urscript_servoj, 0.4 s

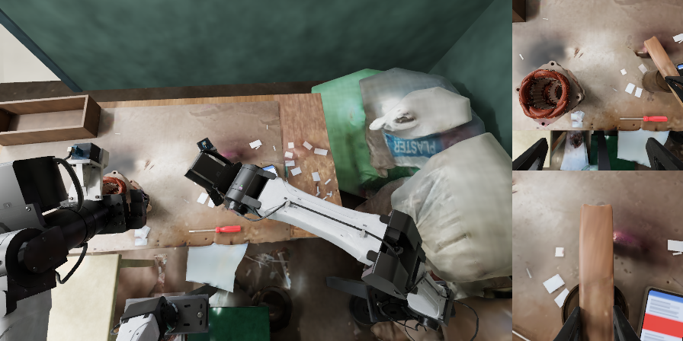R joints 59 135 121 -48 15 26, 327 155 105, 45 24 -86, 49 -87 1, 31. L joints 10 62 71 -72 5 8, 240 337 254, 48 0 -88, 1 -100 0, 94. Camera 113 78 727, 35 -2 -94, -5 -100 0
servoj([1.0360, 2.3601, 2.1035, -0.8455, 0.2688, 0.4512]) # right
rq_move(171) # right
servoj([0.1794, 1.0775, 1.2460, -1.2495, 0.0899, 0.1453]) # left
rq_move(2) # left

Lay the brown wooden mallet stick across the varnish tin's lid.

servoj([1.0363, 2.3617, 2.1035, -0.8408, 0.2688, 0.4512]) # right
rq_move(76) # right
rq_move(1) # left
